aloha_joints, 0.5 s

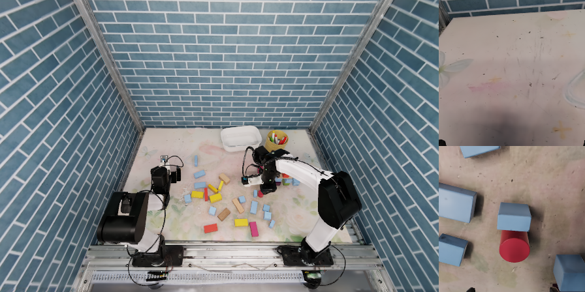R joints 28 100 72 -62 1 -62, 275 -159 87, 0 -2 -100, 100 0 0, 50. L joints -1 87 21 43 -9 3, 381 320 97, 91 13 -40, 9 -99 -11, 94. Camera -122 62 884, 64 -1 -77, 0 -100 1
[-0.020, 1.524, 0.363, 0.746, -0.151, 0.051, 1.00, 0.483, 1.752, 1.259, -1.082, 0.017, -1.079, 0.53]

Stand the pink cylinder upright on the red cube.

[-0.020, 1.524, 0.363, 0.746, -0.151, 0.051, 1.00, 0.469, 1.831, 1.165, -0.911, 0.016, -1.091, 0.54]
